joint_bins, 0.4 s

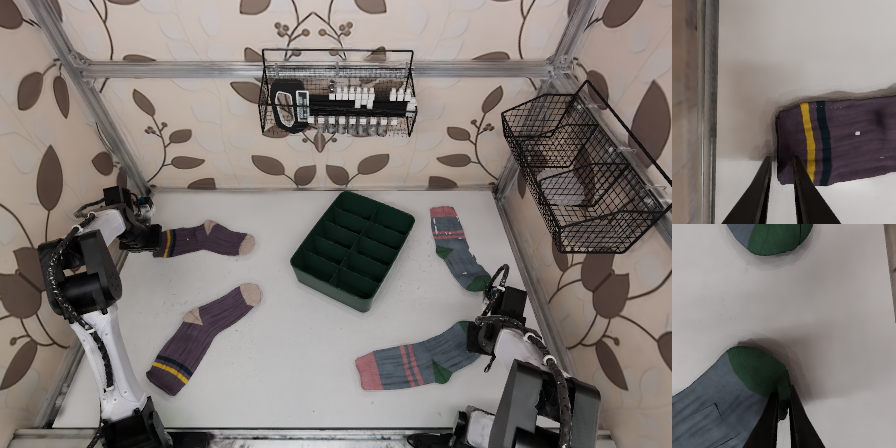R joints -21 71 25 -19 1 -11, 233 -398 24, 39 -16 -91, -19 -98 9, 10. L joints 19 134 103 -37 6 14, 514 470 22, 39 3 -92, 8 -100 0, 23. Camera -139 -60 892, 64 1 -77, 1 -100 -1

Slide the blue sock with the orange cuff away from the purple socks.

99 176 160 141 108 72 0 126 109 126 110 129 131 65
